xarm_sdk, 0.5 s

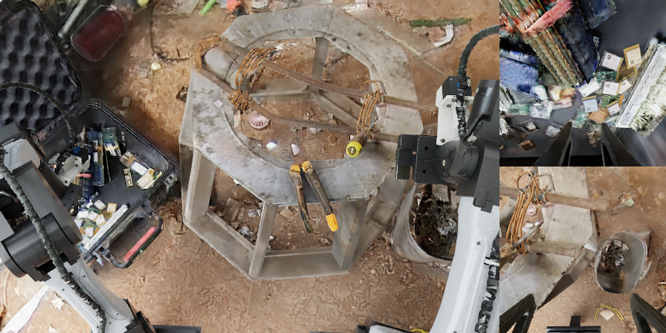R 276 -256 410, 48 0 -88, -2 -100 -1, 93. L 271 410 87, -9 -5 -99, -32 -95 8, 29. Camera -45 7 1096, 39 2 -92, 4 -100 0
right.set_servo_cartesian([276.0, -256.4, 410.2, -179.1, -28.5, -1.4])
right.set_gripper_position(850)
left.set_servo_cartesian([270.7, 409.5, 87.0, 175.6, 3.8, -18.8])
left.set_gripper_position(261)

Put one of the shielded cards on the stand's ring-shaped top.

left.set_servo_cartesian([263.4, 406.6, 82.3, 173.9, 5.1, -18.8])
left.set_gripper_position(258)
